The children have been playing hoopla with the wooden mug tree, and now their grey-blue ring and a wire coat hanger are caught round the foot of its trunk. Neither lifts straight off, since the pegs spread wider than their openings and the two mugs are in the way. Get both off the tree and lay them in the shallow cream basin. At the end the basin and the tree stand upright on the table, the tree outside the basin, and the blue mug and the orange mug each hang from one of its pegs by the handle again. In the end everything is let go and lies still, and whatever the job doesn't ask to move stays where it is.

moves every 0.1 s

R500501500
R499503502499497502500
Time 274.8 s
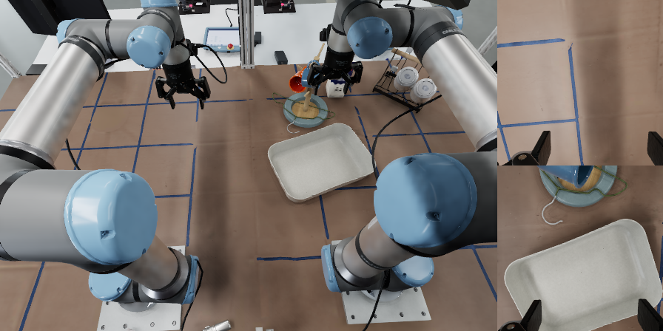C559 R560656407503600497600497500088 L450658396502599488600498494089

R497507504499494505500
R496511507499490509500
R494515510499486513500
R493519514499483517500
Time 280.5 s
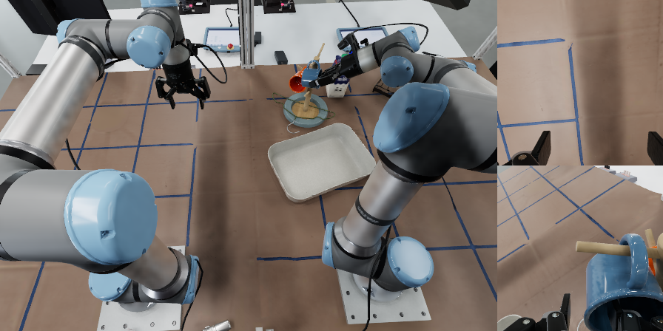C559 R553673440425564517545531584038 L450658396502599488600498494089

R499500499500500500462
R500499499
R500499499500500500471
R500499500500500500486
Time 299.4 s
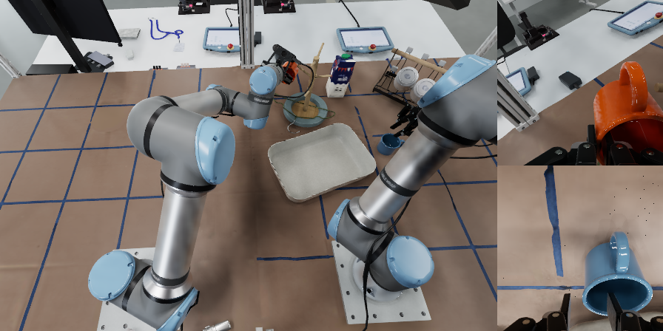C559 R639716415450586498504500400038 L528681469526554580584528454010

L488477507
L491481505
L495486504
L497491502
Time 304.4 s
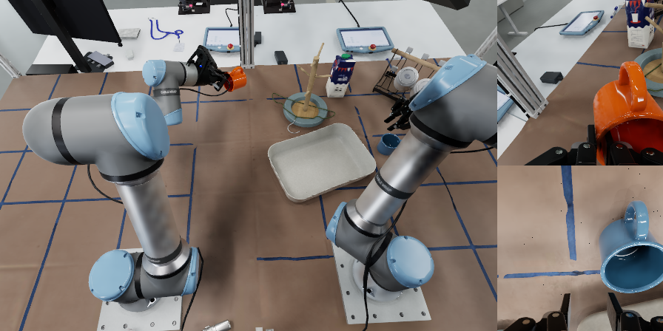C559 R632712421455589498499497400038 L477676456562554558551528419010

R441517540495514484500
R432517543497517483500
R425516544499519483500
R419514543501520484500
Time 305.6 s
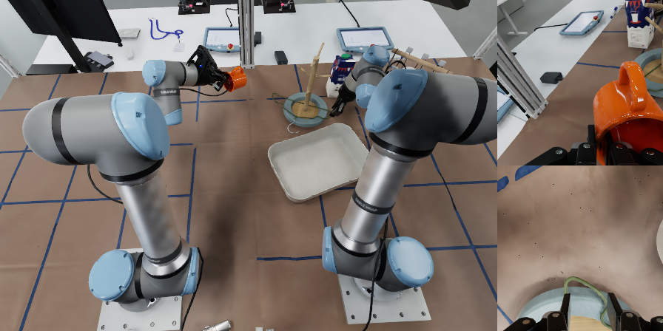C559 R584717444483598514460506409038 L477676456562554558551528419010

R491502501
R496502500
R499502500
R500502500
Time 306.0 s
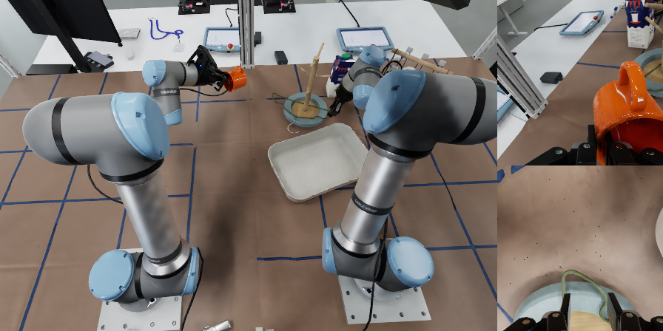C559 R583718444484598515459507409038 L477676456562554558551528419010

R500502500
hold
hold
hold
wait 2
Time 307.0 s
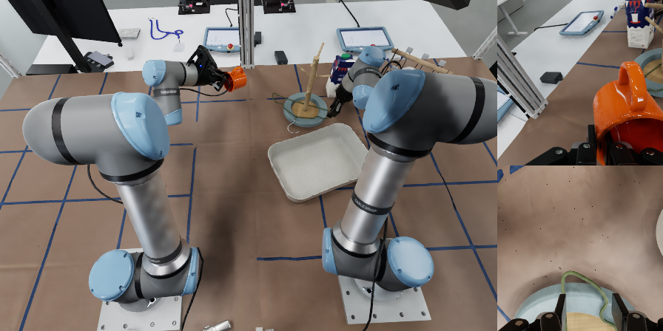C559 R583718444484598514459506409054 L477676456562554558551528419010

R500500500500500500523
R500500500500500500508
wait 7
R500503501
R499507503
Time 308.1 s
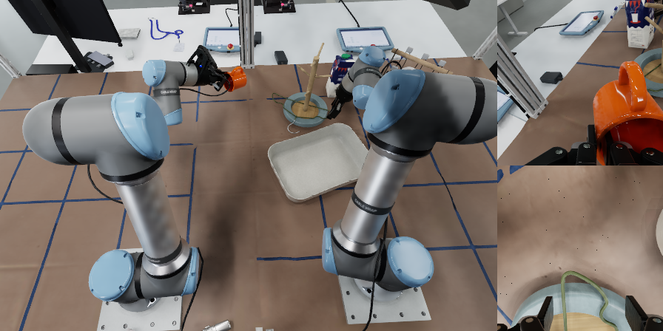C559 R583718444484598514459506409070 L477676456562554558551528419010

R499510504
R498511505
R498511504
R498511503
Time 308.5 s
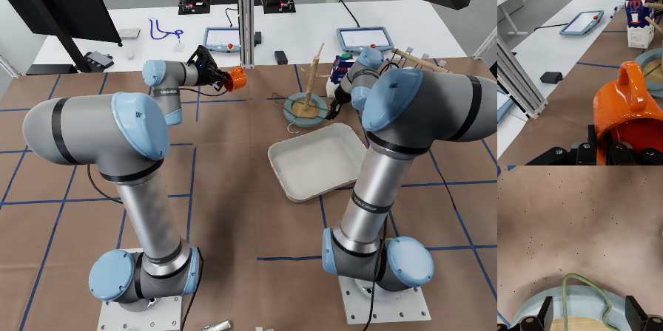C559 R582721445484598514459506409070 L477676456562554558551528419010

R498510503
R498510502
R498509502
R499508501
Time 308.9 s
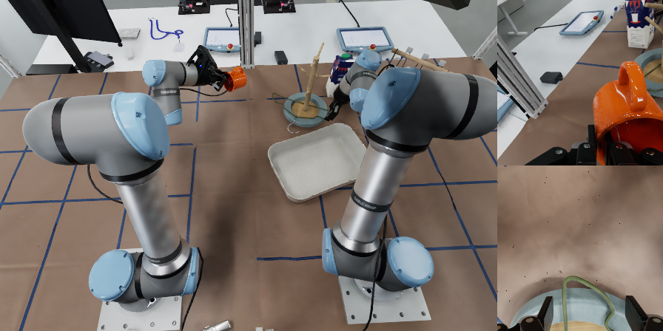C559 R582723446484598514459506409070 L477676456562554558551528419010

R499508501
R499507501
R499507500
R499506500
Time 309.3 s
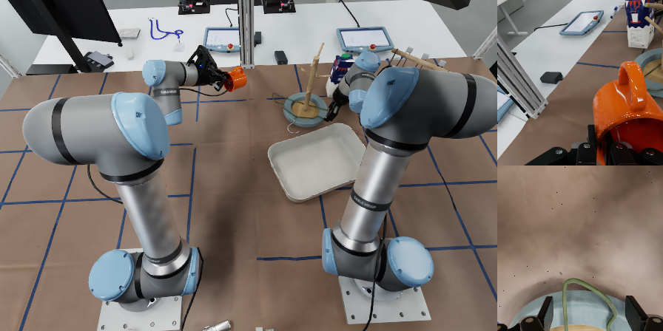C559 R582725446484598515459507409070 L477676456562554558551528419010

R499506500
R499505500
R499505500
R499505500
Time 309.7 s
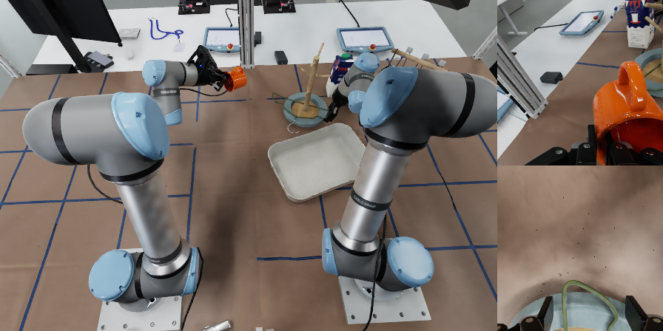C559 R581726447484598515459507409070 L477676456562554558551528419010

R499505500
R499505500
R499505500
R499505499
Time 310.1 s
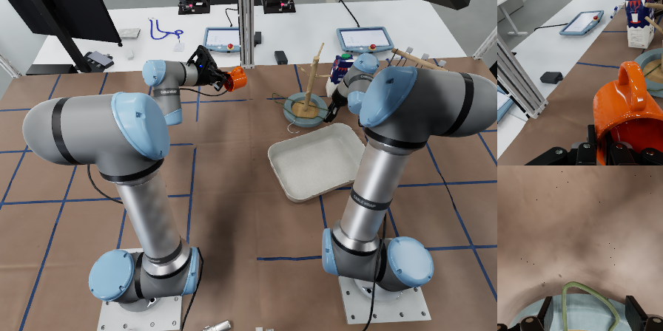C559 R581727447484598515459507409070 L477676456562554558551528419010

R499504499
R499502499
R499501499500500500460
R500500499500500500460
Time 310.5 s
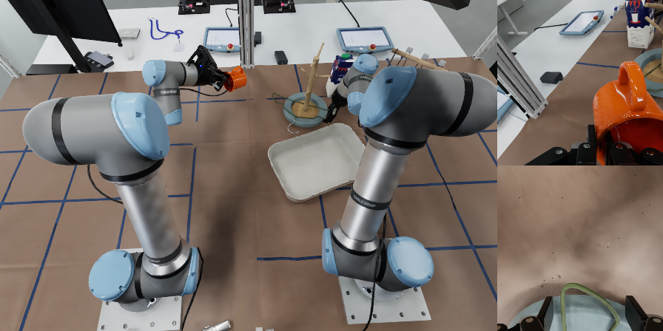C559 R581727447484598515459507409070 L477676456562554558551528419010

R500500499500500500460
hold
R500499500500500500460
R500499500500500500460
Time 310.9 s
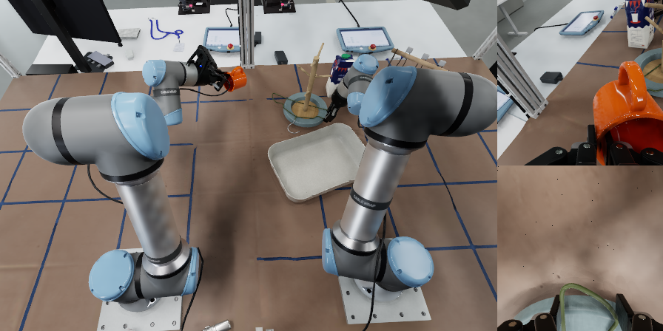C559 R581727447484598514459507409053 L477676456562554558551528419010

R500499500500500500460
R500499500500500500460
R507491502
R514483504
R514477503500508500490
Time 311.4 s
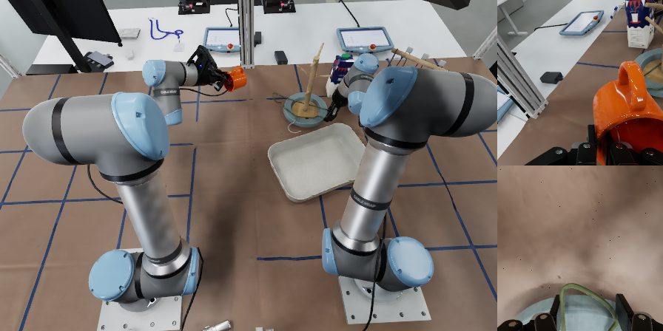C559 R582726447484598514458506409053 L477676456562554558551528419010

R512473501501516500490
R504472494501523501490
R498473488500528501490
R491474482500531501490
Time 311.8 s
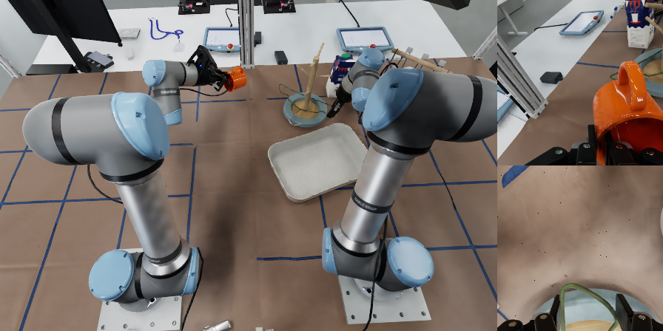C559 R584719446486598517444506417053 L477676456562554558551528419010

R485475478500532500490
R483479478500530500490
R483482480500526499490
R484486483500522499490
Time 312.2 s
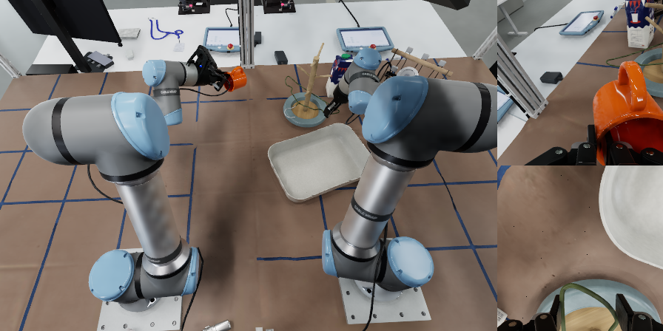C559 R580714440491598519425506434053 L477676456562554558551528419010

R486489485500519499490
R487490488500516499490
R488492489500515499490
R489492490500513499490
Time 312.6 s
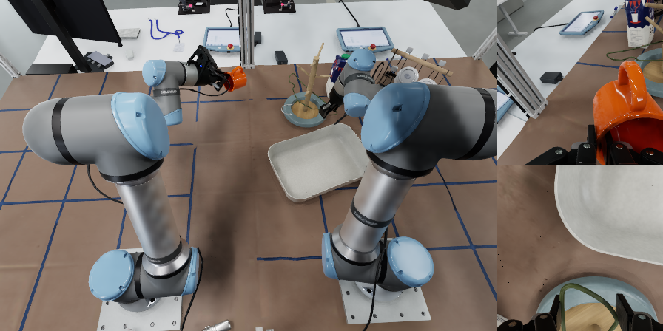C559 R577712437494598520417507445053 L477676456562554558551528419010

R490493491500512499490
R491494492500511499490
R492494493500510499490
R493496494500508499490
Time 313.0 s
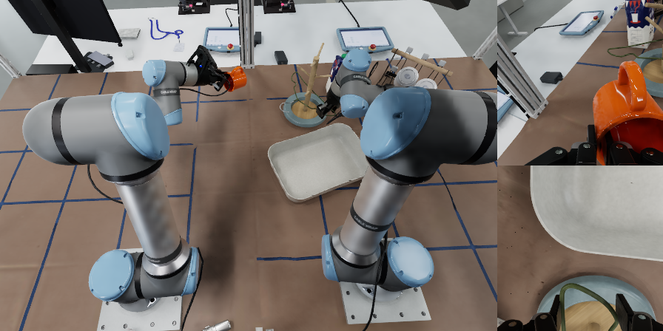C559 R575710435497598521412507453053 L477676456562554558551528419010

R494496495500507500490
R495496495500506500490
R495497496500506500490
R495497496500505500490
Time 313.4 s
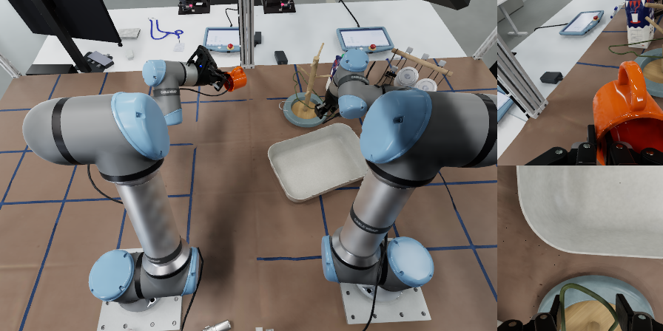C559 R574709434498598521409507458053 L477676456562554558551528419010

R495497496500505500490
R496497497500505500490
R496497497500504500490
R496498497500504500490
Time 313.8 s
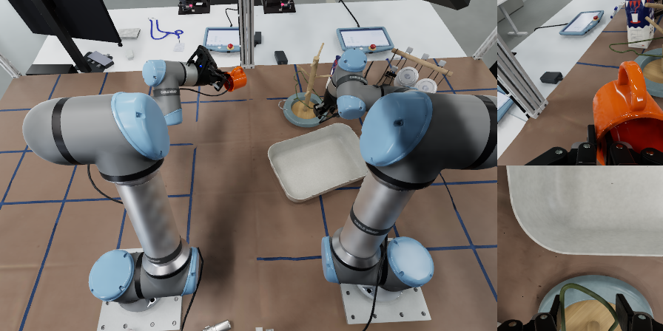C559 R573709433499598521408507462053 L477676456562554558551528419010

R497498497500504500490
R497498497500503500490
R497498498500503500490
R497498498500503500490
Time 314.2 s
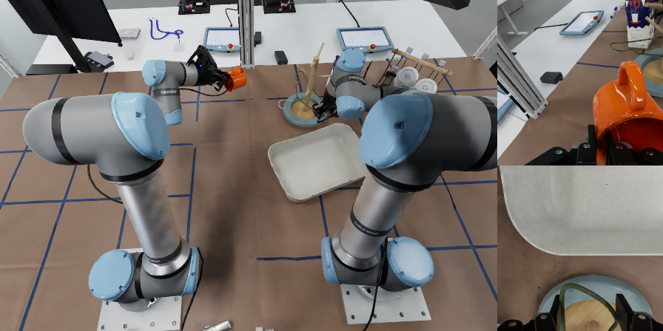C559 R572708432500598521407507465053 L477676456562554558551528419010

R497498498500503500490
R497498498500503500490
R497498497500503500490
R497498497500503500490
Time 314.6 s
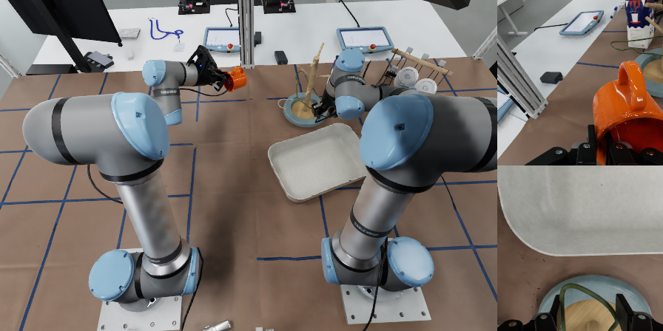C559 R571708432500598521406507467053 L477676456562554558551528419010

R497498497500503500490
R498499498
R498499499
hold
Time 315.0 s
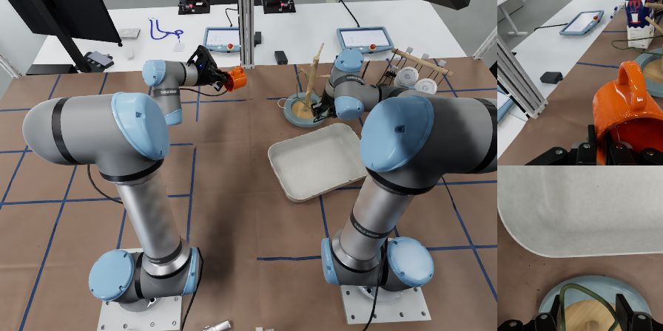C559 R571707431501598521405507469053 L477676456562554558551528419010

hold
hold
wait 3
R497498496501504500490
R494495491501509500490
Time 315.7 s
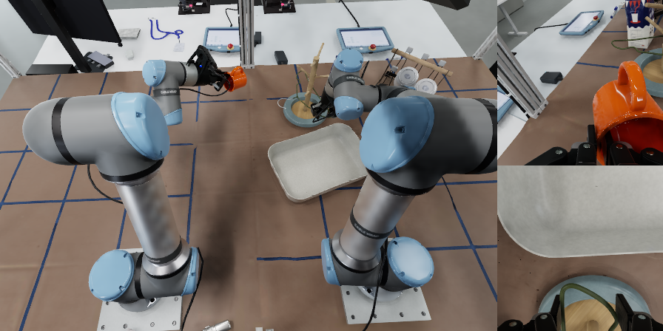C559 R570707431501598521405507470053 L477676456562554558551528419010

R492493487502513500490
R491492485502514500490
R489492484502515500490
R487491484503515500490
